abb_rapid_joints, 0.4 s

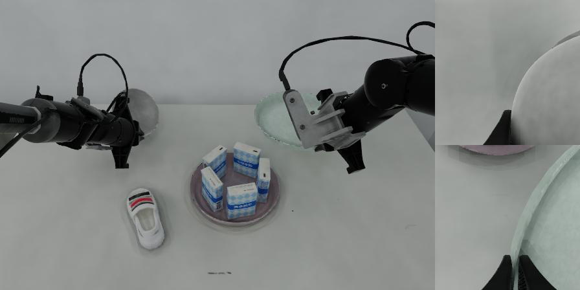R joints 14 104 -76 2 40 -93, 428 -168 121, 42 12 -90, 86 26 43, 7. L joints -8 122 -77 -58 7 -37, 530 202 50, 65 -21 -73, 75 1 66, 7. Camera 15 26 527, 71 0 -70, 0 -100 0
T_ROB_R: MoveAbsJ [14.3,104.3,-76.0,2.4,40.1,-93.3], vmax, fine, tool0;
T_ROB_R: g_MoveTo 7.0;
T_ROB_L: MoveAbsJ [-8.1,122.0,-76.6,-57.9,7.4,-37.1], vmax, fine, tool0;
T_ROB_L: g_MoveTo 6.5;

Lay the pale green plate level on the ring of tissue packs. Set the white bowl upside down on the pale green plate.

T_ROB_R: MoveAbsJ [21.7,99.6,-72.5,2.6,41.5,-93.4], vmax, fine, tool0;
T_ROB_R: g_MoveTo 0.0;
T_ROB_L: MoveAbsJ [-10.7,119.9,-72.7,-49.2,-4.7,-25.0], vmax, fine, tool0;
T_ROB_L: g_MoveTo 0.0;
